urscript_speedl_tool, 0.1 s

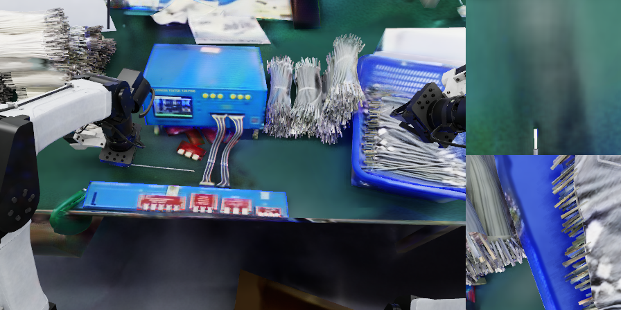R 346 505 377, -22 82 53, 72 50 -48, 28. L -236 678 370, -17 99 2, 10 0 99, 20. Camera 698, 3 87 50, 100 -3 0

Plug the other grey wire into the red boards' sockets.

speedl(in_tool([-0.023, -0.018, -0.003, -0.03, 0.05, 0.04]), a=5) # right
rq_move(178) # right
speedl(in_tool([-0.001, 0.000, 0.005, 0.00, 0.00, 0.00]), a=5) # left
rq_move(201) # left
